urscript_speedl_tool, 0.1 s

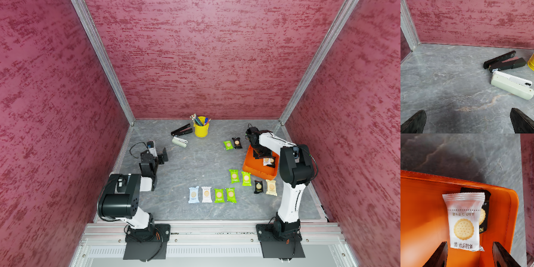R 406 830 518, 57 82 9, 81 -54 -24, 48. L -244 778 526, -5 28 96, 100 -5 7, 92. Camera 893, 1 77 64, 100 -1 0

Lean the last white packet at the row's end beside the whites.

speedl(in_tool([0.000, -0.002, 0.025, 0.00, 0.00, 0.00]), a=5) # right
rq_move(122) # right
speedl(in_tool([0.000, 0.000, 0.000, 0.00, 0.00, 0.00]), a=5) # left
rq_move(0) # left
